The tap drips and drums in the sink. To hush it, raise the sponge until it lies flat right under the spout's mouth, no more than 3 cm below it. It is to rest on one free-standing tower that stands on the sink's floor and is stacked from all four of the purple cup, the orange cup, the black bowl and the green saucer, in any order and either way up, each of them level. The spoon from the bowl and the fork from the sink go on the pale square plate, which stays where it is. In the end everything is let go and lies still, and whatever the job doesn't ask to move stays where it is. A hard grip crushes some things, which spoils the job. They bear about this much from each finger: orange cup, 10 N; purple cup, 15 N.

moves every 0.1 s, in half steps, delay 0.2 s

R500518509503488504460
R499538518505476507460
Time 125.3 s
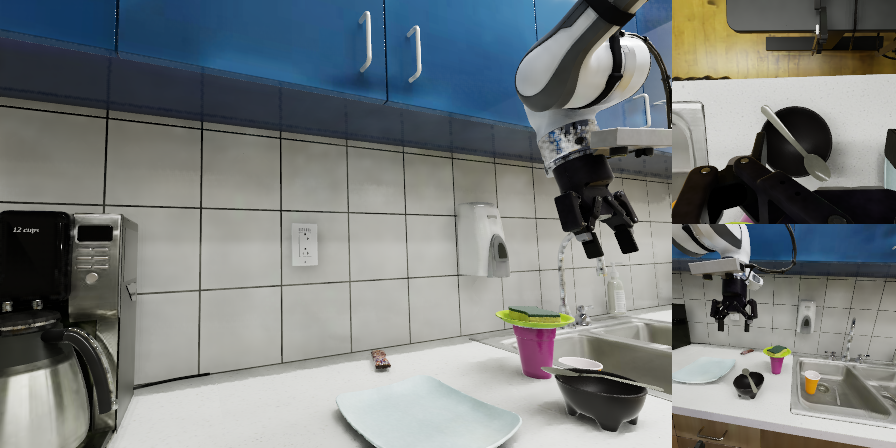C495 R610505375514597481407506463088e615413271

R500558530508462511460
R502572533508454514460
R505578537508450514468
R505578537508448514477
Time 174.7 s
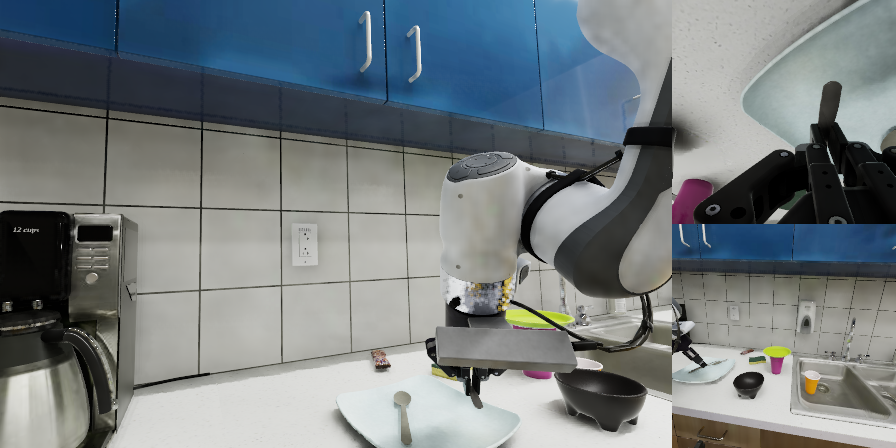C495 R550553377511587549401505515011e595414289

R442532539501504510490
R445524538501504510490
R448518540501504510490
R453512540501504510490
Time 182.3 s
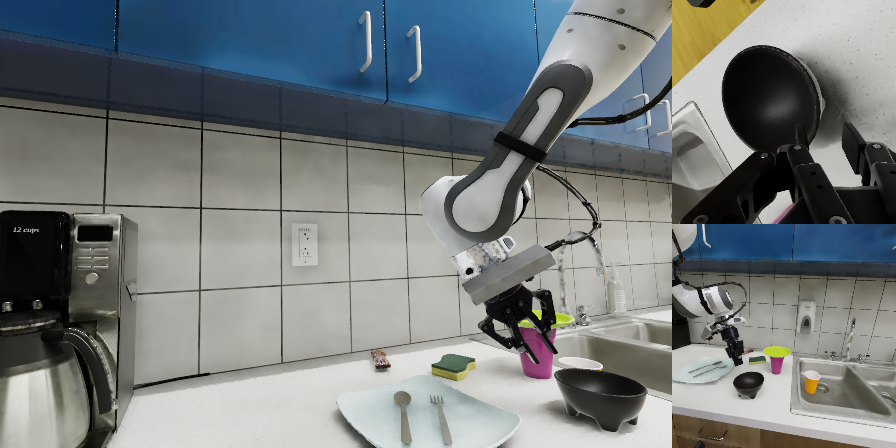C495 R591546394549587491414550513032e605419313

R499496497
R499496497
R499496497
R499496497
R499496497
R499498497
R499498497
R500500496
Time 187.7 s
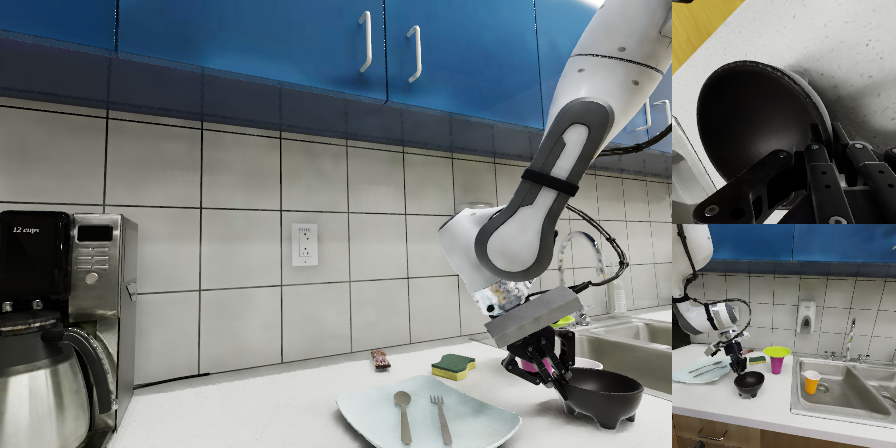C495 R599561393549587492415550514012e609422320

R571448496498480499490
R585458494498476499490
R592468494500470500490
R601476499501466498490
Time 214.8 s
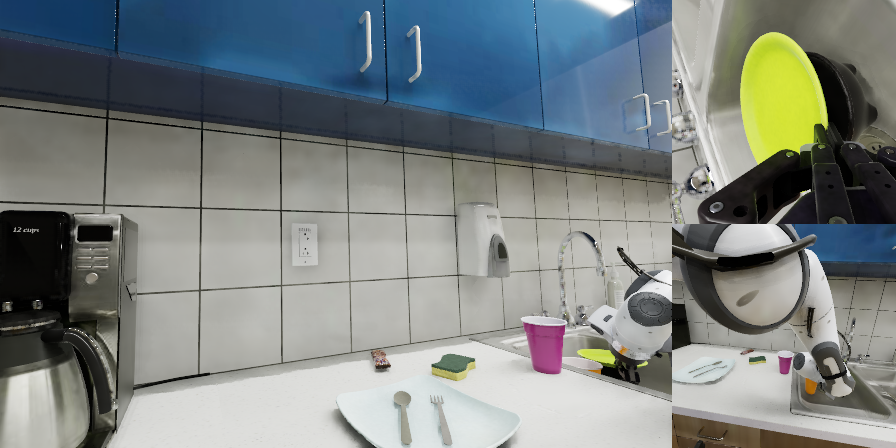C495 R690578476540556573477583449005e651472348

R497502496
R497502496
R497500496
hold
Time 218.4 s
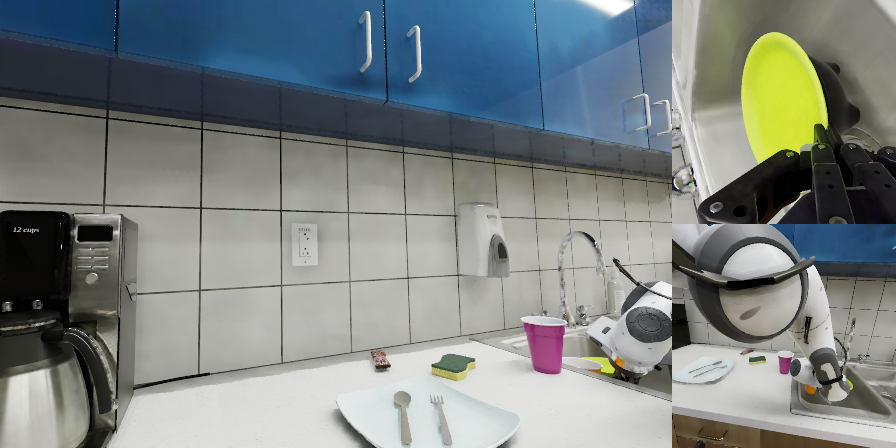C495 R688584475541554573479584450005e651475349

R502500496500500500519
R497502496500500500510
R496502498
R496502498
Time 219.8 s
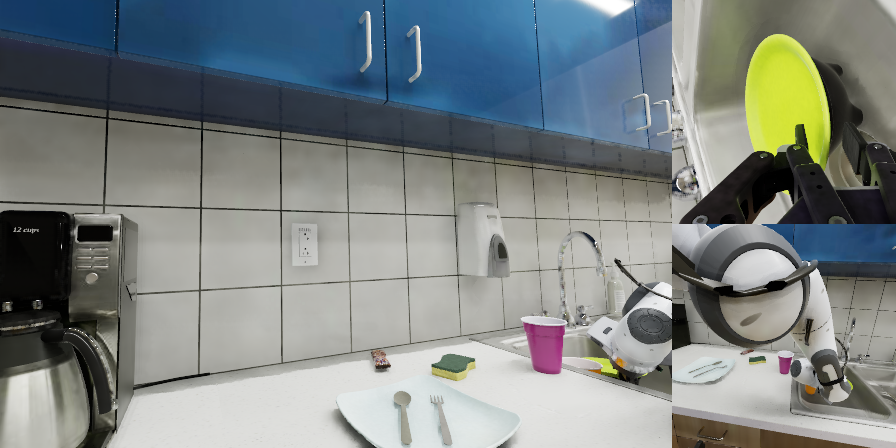C495 R689584475541554574479584450033e652475349

R485438465e506424469
R484414462e503408461
R485386457
R487368454495502497500
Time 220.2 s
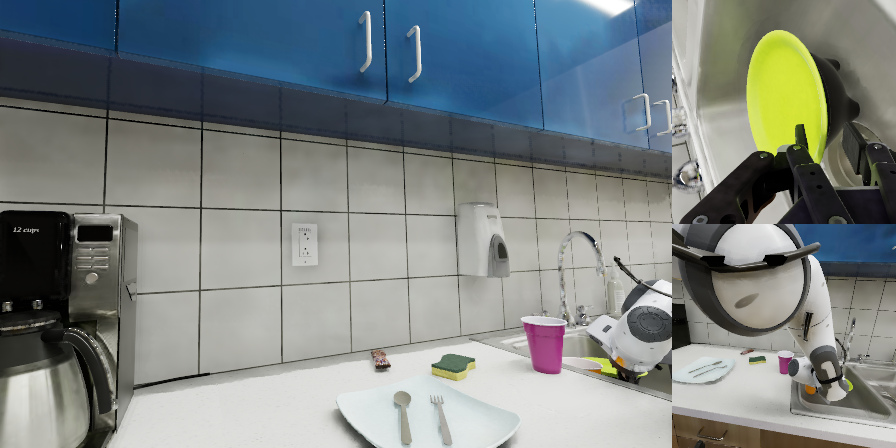C495 R687581473541553574478584451033e652471347

R489368458493518496493
R490378460490532497493
R492392466490544497494
R496400470489550494500
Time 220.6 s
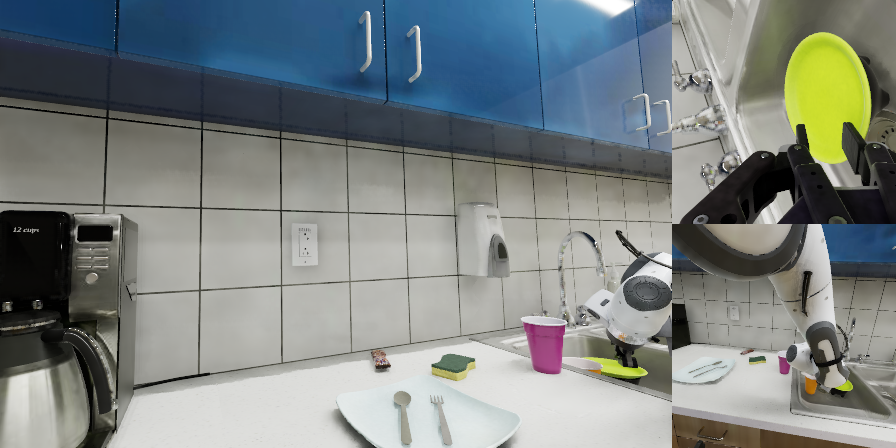C495 R686565471544553573475585453029e650458343

R483418472489552494500
R472434471489552494500
R450454470482548504500
R434470471476544514500
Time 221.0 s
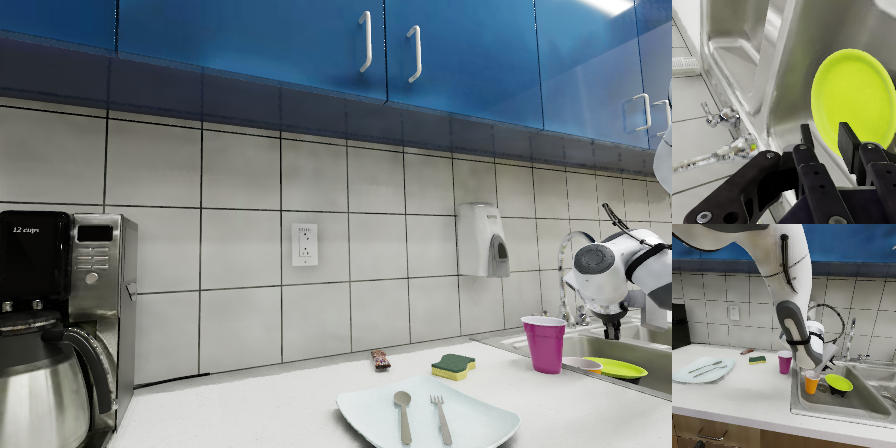C495 R684551470561554558464584460026e640448342

R422476475470538525500
R421476482469532531500
R423476490470530534500
R424476497470530534500
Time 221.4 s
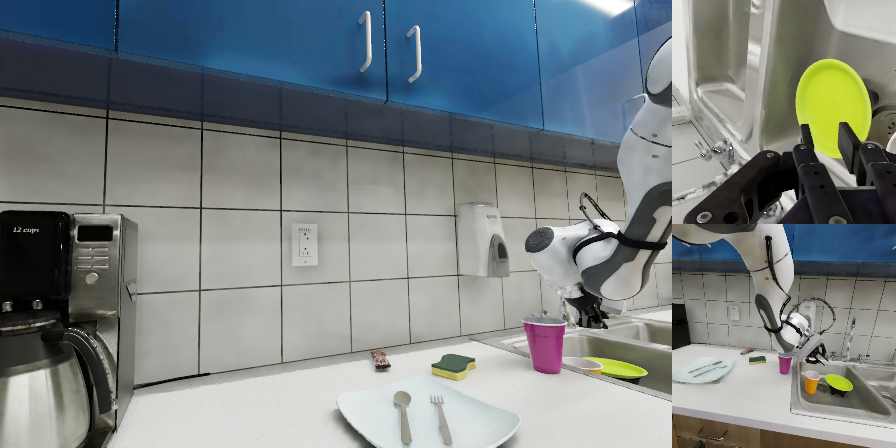C495 R674547466568564537448577462026e633445342

R421480502470526538500
R416486508471524541500
R415492510476514548500
R416494508480506553500
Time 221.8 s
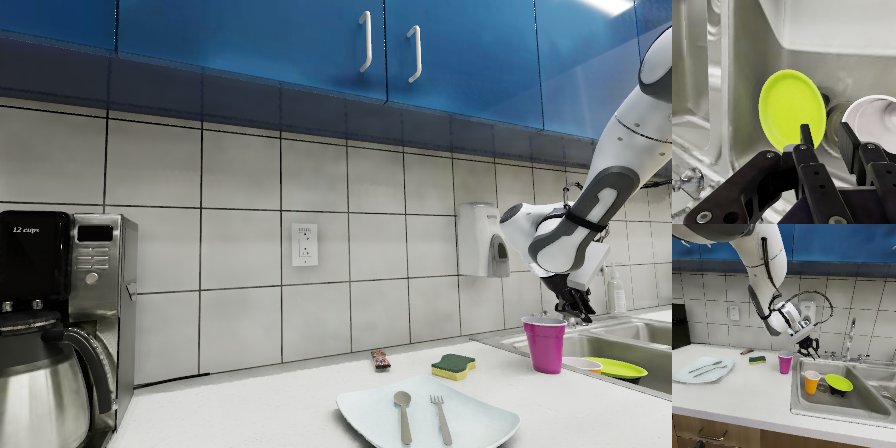C495 R662543463561578516431562463026e631445343

R422490496484498558500
R433482481485496560500
R437474470487494561500
R438468464488494559500e528476470
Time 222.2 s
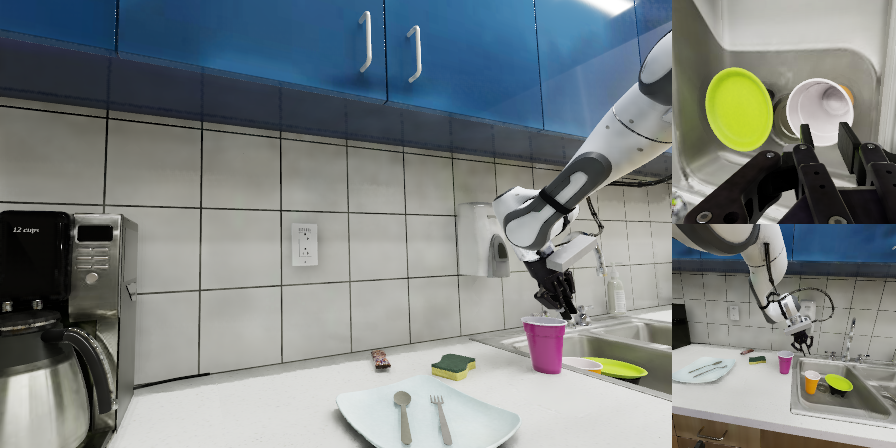C495 R649542461542591504416540462026e632446344

R453472474492494544500e515478476
R455470473495492538500
R454472472495492534500
R453472470495492534500
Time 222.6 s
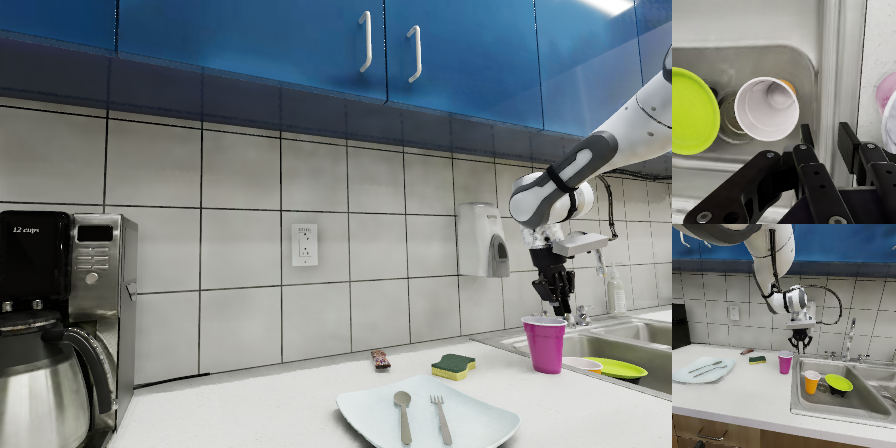C495 R642539457517599499409515461026e637445341

R465474472496494528500
R472476476497494526500
R476478478497494521500
R476480478498494520500
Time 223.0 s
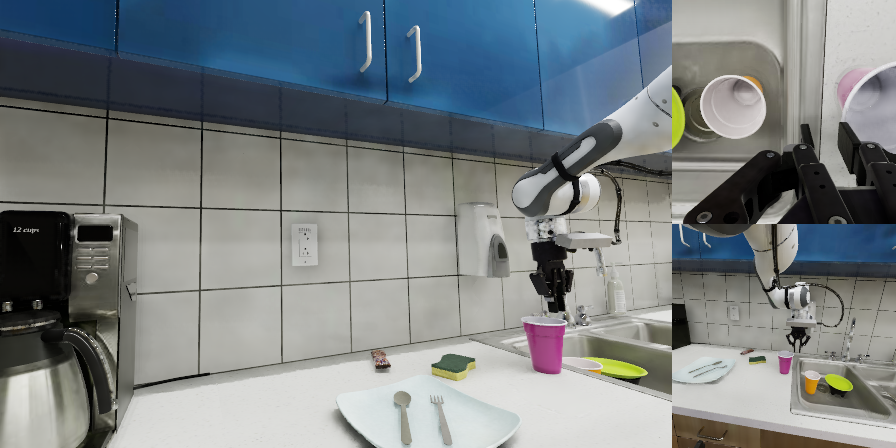C495 R637537454503600496408501460026e639444339

R477480480498494520500
R478480481499494518500
R480478482499496518500
R482478483500496516500
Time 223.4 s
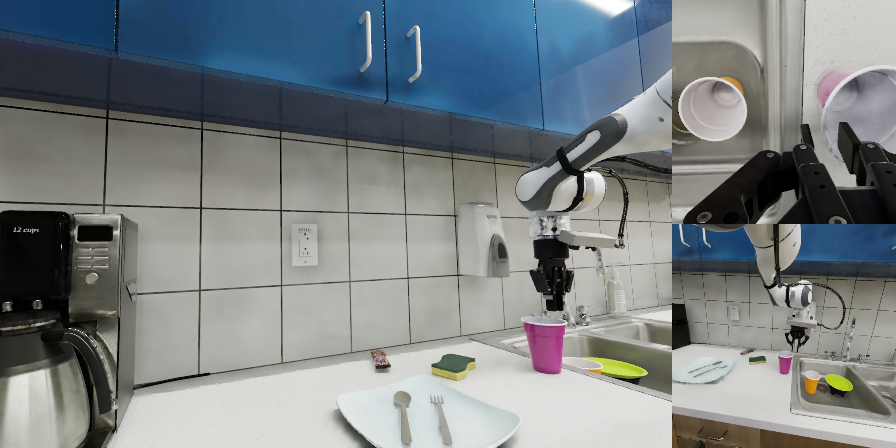C495 R634536451495600494409493459026e640443338

R486480488500496512500
R491482491501496510500
R492484493502496505500
R494486494502496505500
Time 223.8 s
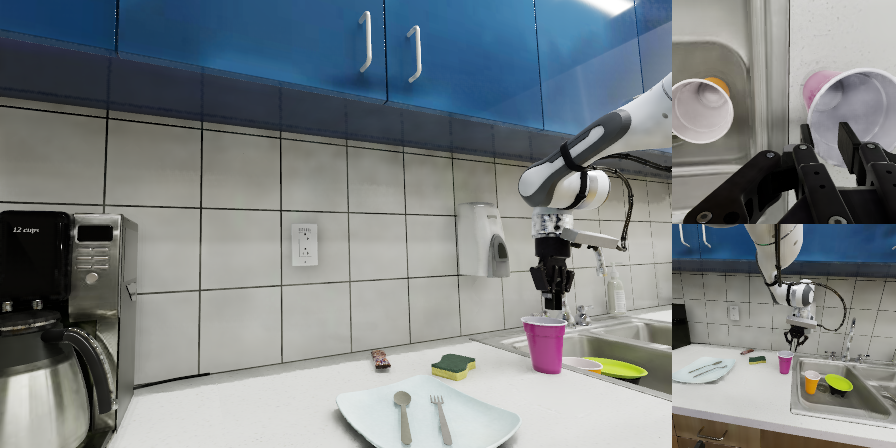C495 R632535450490599493409488459026e641443337

R494486494502494505500
R496486495502496505500
R498486495
R502490496
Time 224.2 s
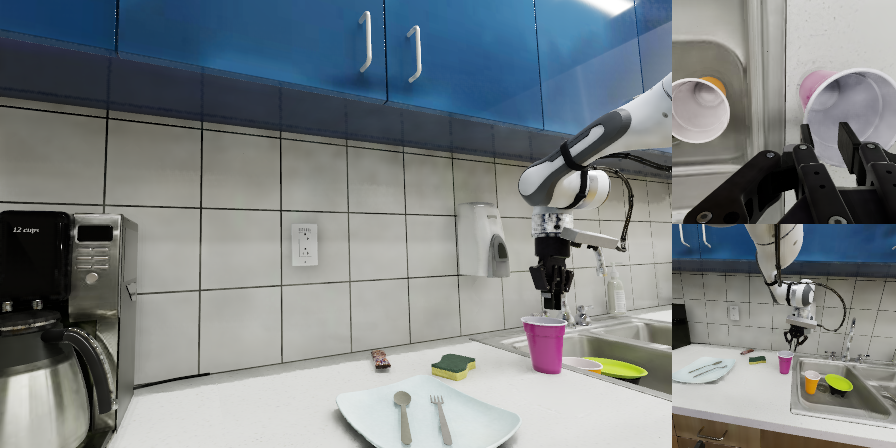C495 R631535450488599493410486458026e641443336

R504496497
hold
R502504501
R501504503
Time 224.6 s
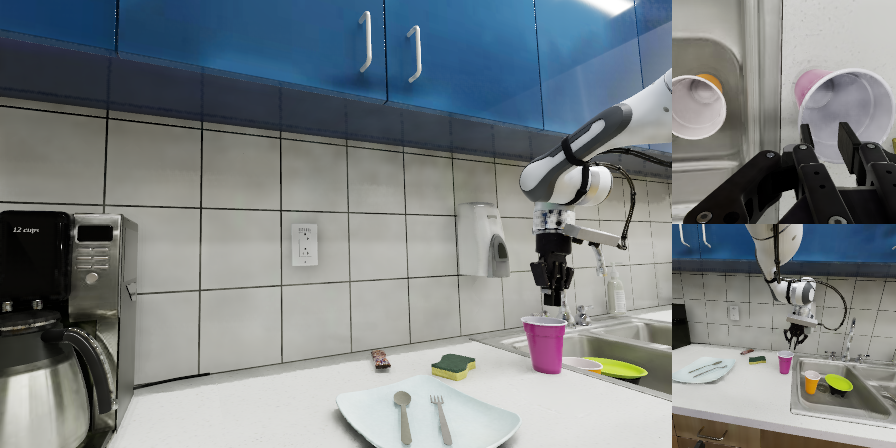C495 R631533449487599494411485458026e641442335

R500502504
R500502504
R497500505
R497500505
R497500505
R500500504
R500500504
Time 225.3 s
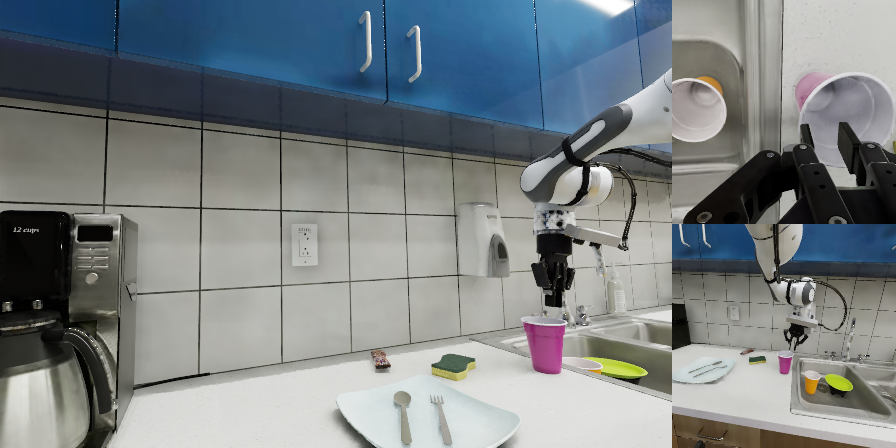C495 R631533449487599493411485458026e641441335

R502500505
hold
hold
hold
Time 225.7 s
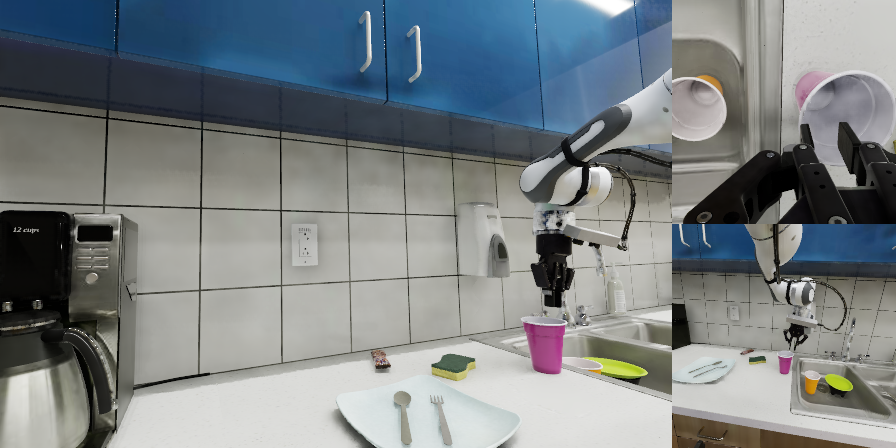C495 R631534449487599494411486458026e641442336

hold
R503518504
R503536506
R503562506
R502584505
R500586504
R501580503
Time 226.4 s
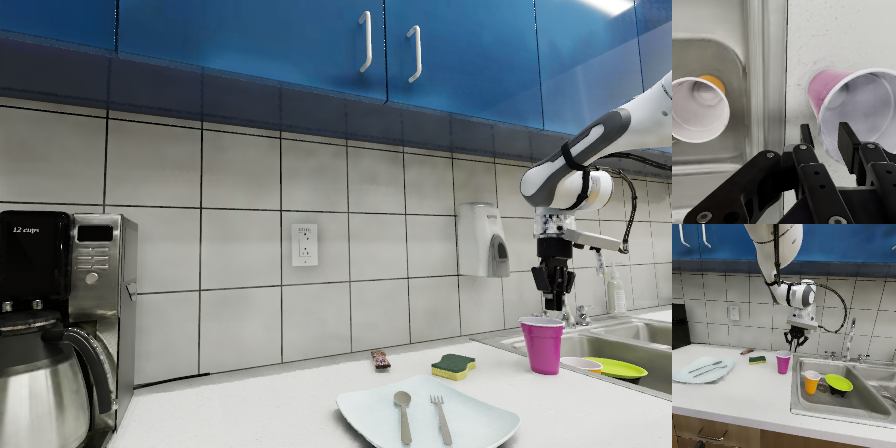C495 R632537450487599494410486458026e641443336

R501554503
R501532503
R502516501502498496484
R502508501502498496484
